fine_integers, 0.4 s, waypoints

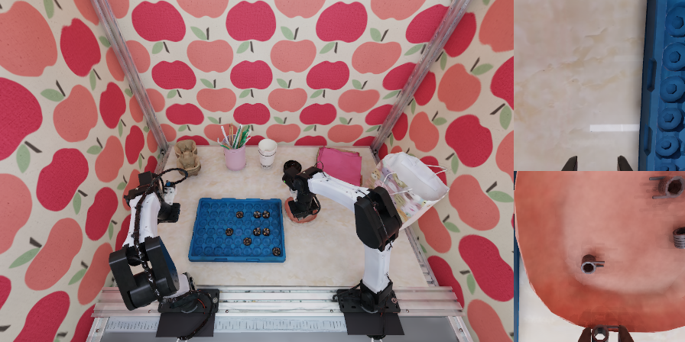R 293 -107 53, -8 -6 -99, 26 -97 4, 16. L 258 395 113, 24 0 -97, -2 -100 0, 26. Camera -128 80 875, 63 0 -78, 0 -100 0
29322,-10747,5295,30617,3994,-1334,1597,25844,39508,11350,31172,-272,3731,2585

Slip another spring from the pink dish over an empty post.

28108,-5892,7363,30471,2408,5561,950,25848,39510,11347,31171,-271,3730,2616
